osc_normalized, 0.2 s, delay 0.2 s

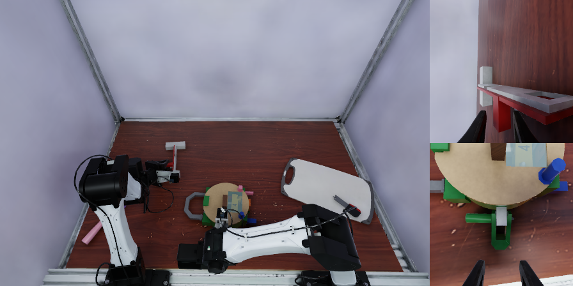R 103 40 72, 49 -8 -87, -9 -100 5, 35. L 439 275 36, 81 -44 -39, -45 -3 -89, 32. Camera -155 47 862, 66 2 -75, 1 -100 -2

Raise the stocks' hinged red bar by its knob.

[0.000, 0.000, 0.000, 0.000, 0.000, 0.000, 0.29, 0.000, 0.000, 0.000, 0.000, 0.000, 0.000, 0.32]
